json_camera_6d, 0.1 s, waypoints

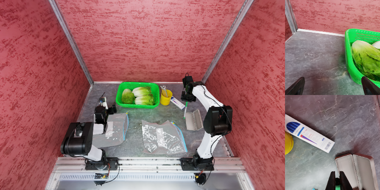R 353 41 909, 24 38 90, 93 17 -31, 9. L -269 74 912, -2 -56 83, 99 -11 -5, 93. Camera 882, 1 -63 -78
{"right": {"position": [0.353, 0.041, 0.909], "rotation": [0.266, -0.912, 0.312, 0.935, 0.165, -0.315], "gripper": 0.009}, "left": {"position": [-0.269, 0.074, 0.912], "rotation": [-0.122, -0.824, -0.554, 0.992, -0.113, -0.051], "gripper": 0.093}}

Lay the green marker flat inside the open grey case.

{"right": {"position": [0.362, 0.073, 0.927], "rotation": [0.118, -0.868, 0.482, 0.978, 0.019, -0.206], "gripper": 0.000}, "left": {"position": [-0.269, 0.074, 0.911], "rotation": [-0.122, -0.823, -0.554, 0.992, -0.113, -0.050], "gripper": 0.093}}
